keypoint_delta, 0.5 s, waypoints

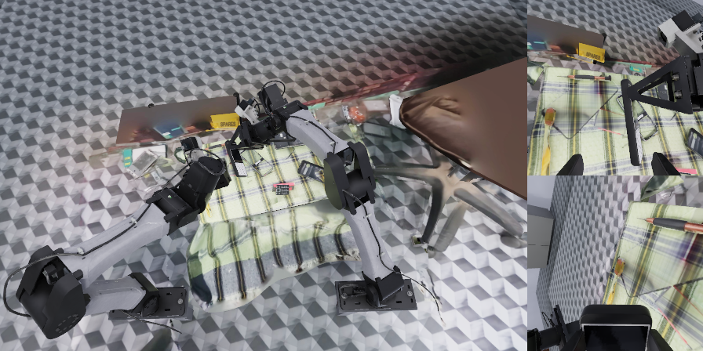R -100 830 534, -80 59 -9, 52 77 38, 46. L -148 758 427, 9 56 82, 93 -35 13, 53. Camera 950, -2 89 46, 100 2 0

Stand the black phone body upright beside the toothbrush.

R498465499494481517468462509 L512519542520485496535499503
